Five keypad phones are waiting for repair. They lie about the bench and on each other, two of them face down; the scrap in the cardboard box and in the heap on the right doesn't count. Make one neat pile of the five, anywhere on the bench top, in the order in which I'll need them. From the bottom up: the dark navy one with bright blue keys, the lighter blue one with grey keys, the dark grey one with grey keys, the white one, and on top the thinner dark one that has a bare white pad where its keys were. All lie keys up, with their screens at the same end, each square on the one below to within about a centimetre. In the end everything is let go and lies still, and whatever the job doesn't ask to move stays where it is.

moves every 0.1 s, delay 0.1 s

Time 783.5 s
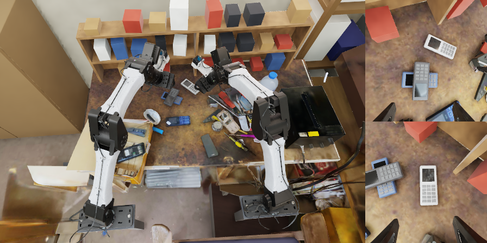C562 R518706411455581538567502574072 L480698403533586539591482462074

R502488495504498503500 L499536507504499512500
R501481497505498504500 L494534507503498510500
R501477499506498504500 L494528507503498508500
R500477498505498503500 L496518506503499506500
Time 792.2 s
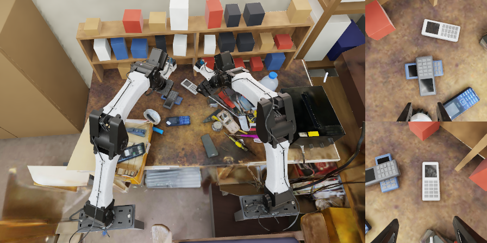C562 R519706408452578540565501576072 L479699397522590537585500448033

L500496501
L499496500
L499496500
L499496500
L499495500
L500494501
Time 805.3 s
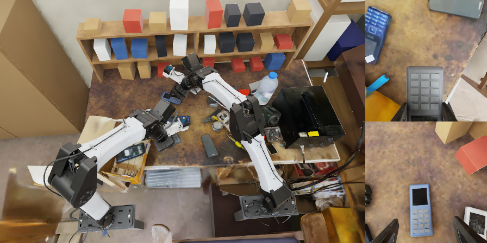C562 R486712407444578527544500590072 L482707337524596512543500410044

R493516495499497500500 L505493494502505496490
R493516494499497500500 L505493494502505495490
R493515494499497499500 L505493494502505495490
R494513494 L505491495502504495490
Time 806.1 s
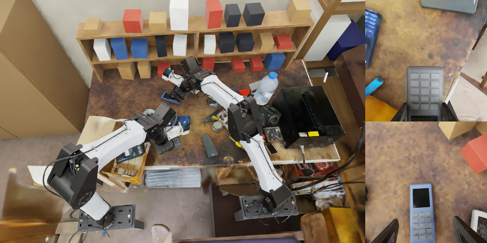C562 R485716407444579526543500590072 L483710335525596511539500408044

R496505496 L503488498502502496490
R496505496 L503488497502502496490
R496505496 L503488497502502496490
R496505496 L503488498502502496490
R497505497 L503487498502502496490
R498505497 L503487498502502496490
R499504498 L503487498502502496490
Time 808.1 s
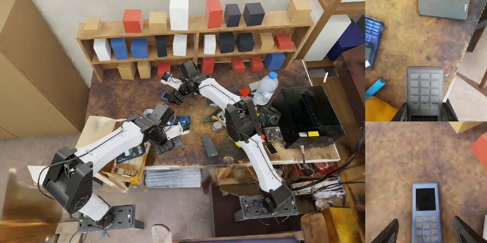C562 R483722405444579524541501591072 L484707334529595512537501407044

R497504503
R498502504
R498504504
R499508503
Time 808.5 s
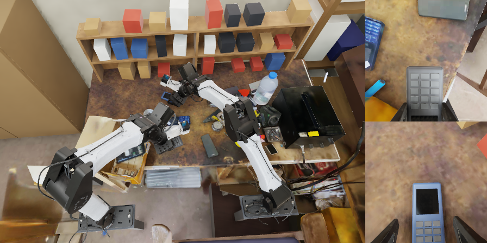C562 R482725406443579524540501591072 L484707334529595512537501407044

R499510502
R500508501
R500504501
hold
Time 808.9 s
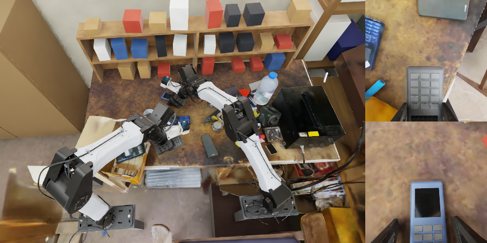C562 R482728406444579524540501591072 L484707334529595512537501407044

R500499502
R500499502
hold
hold
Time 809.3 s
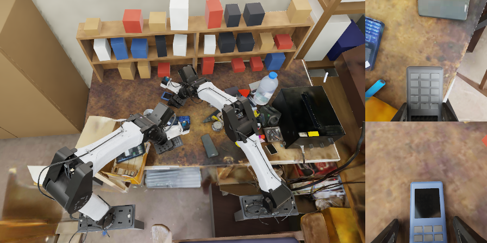C562 R482728406443579524540501591072 L484707334529595512537501407044

R500499502
R500499502
R500498502
R500498502
R500499502
R500498502
R500498502
R500499501
R500498502
R500499501
R500499502
R500498502500501501463
R500498502500501501463
R500499502500501500480
R501499501500501500492
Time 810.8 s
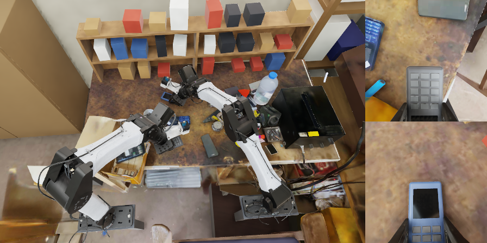C562 R482728406443579525540501591044 L484707334529595512537501407044

R501499501500501500492
R501499501500501500492
R502487501
R503476500
R508457494500497500490
R512438488500493499490
R521428475500487499490
R516431482503489501490
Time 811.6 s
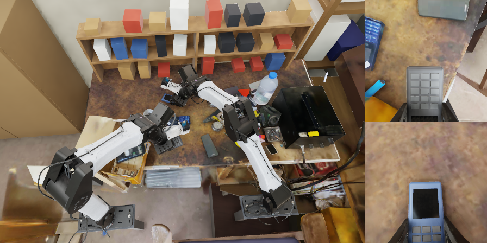C562 R484726402445581519537503593044 L484707334529595512537501407044

R521429476504487502490
R524445471504486502490
R528460462502484501490
R526466463502484502490
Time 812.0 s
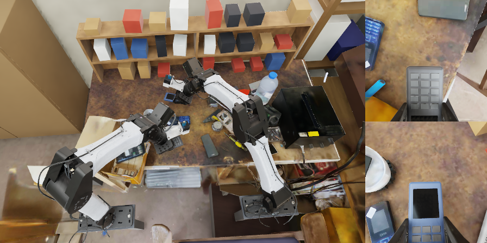C562 R489713394444582512525503597044 L484707334529595512537501407044

R522472464503482504490
R518475466504482506490
R516479468504483506490
R509477480504488506490
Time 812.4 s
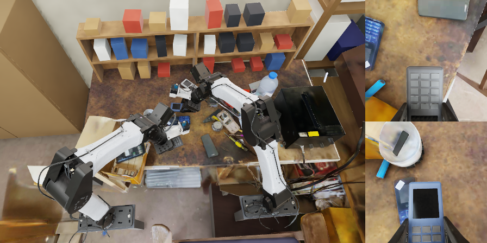C562 R495713381443582501509505599044 L484707334529595512537501407044

R502480489505490506490
R497484495505492506490
R497488495504493506490
R496489495504495506490
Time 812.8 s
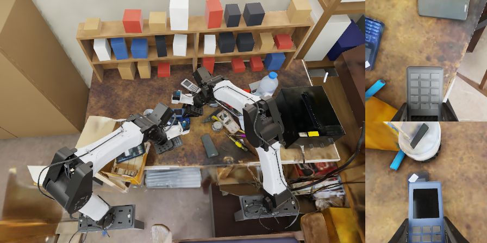C562 R496714376442581496500505600044 L484707334529595512537501407044

R497487497503496505490
R497487498503497504490
R496486499503497505490
R496489497502496504490
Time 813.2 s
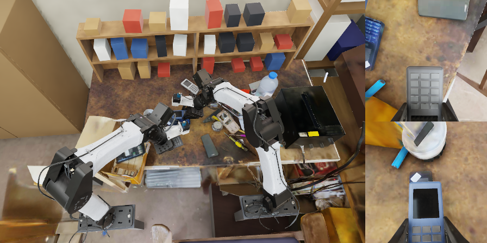C562 R496716375441580495497503600044 L484707334529595512537501407044

R496490496502496504490
R496491496501497504490
R496493495501497503490
R496492495500497503490
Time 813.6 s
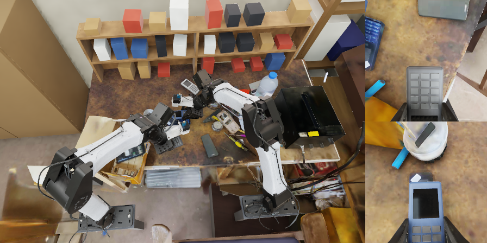C562 R496717375440580495495502600044 L484707334529595512537501407044

R497491496500498503490
R497490497500498503490
R498491498
R498491497
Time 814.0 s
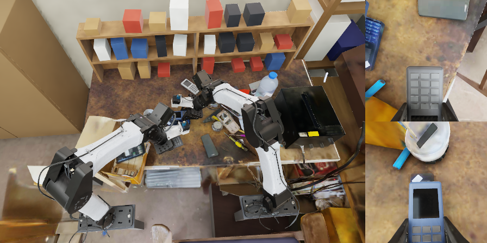C562 R495717375439579495494501600044 L484707334529595512537501407044

R498491497
R499491497
R499491497
R499491497
R499491497
R499491497
R499491497
R499491497
R500492498
R500493499
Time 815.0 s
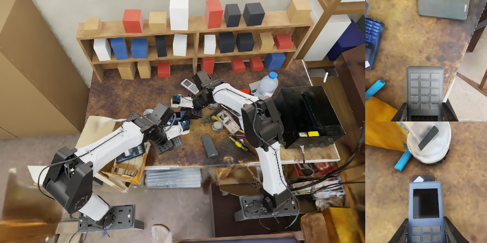C562 R494717374438578494492501600044 L484707334529595512537501407044

R500493500
R500493501
R500493501
R500493501
R500493501
R500493501
R500493501
R500493501
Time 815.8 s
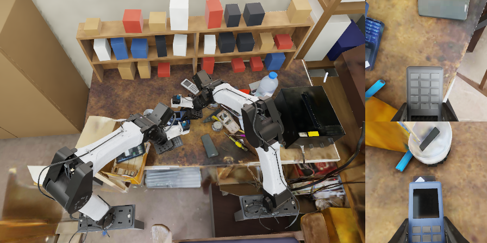C562 R494716374438578494492502600044 L484707334529595512537501407044

R500493502
R500494502
R500495502
R500496502
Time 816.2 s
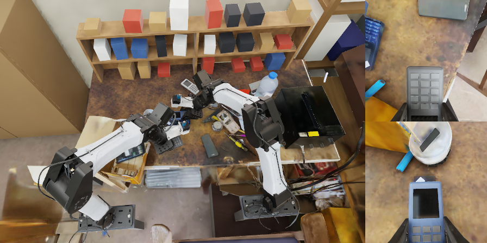C562 R494716374438578494492502600044 L484707334529595512537501407044

R500496502
R496503500
R493509499
R491514497
R491516497500501499490
R493515499
R495516501
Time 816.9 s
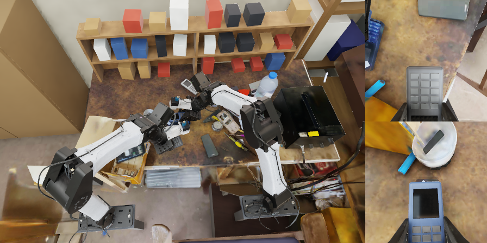C562 R492717372437578493491501600044 L484707334529595512537501407044

R497519502500502498490
R497522502499502498490
R497525501499502497490
R497527501498502497490
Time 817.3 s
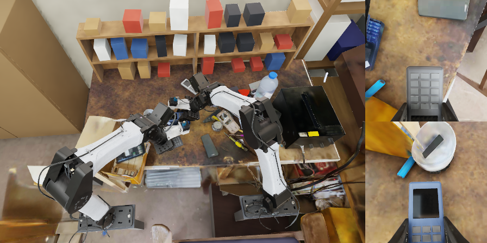C562 R490717373436577495491499600044 L484707334529595512537501407044

R498528500498502496490
R500527500498502496490
R501523500498502496490
R502522501498503496490
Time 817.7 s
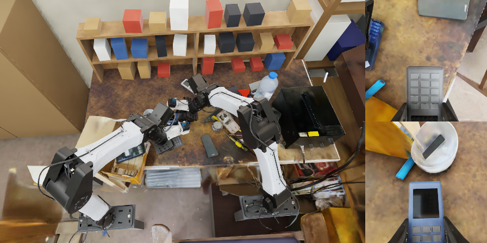C562 R489718372436577494490499600044 L484707334529595512537501407044

R502522501498503496490
R502522501498502496490
R503522501498502496490
R503522501498502496490
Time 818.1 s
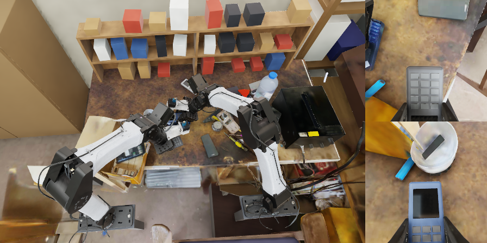C562 R489719372436576495491499600044 L484707334529595512537501407044

R503521501498502496490
R503521501498502496490
R503521501498502496490
R503521501498502496490
R503521501498502496490
R503519501498502496490
R502512501499502497490
R501504501
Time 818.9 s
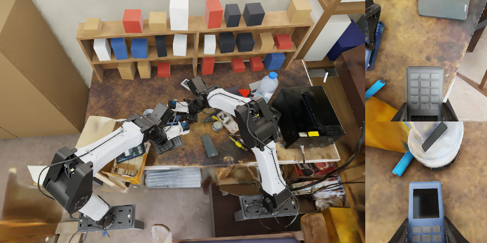C562 R490723372438578493492502600044 L484707334529595512537501407044

hold
hold
hold
hold
R499501501
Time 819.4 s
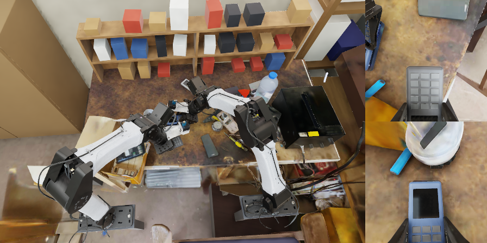C562 R490724373438579494493502600044 L484707334529595512537501407044

R498502502
R498504502
R499505502
R499504502
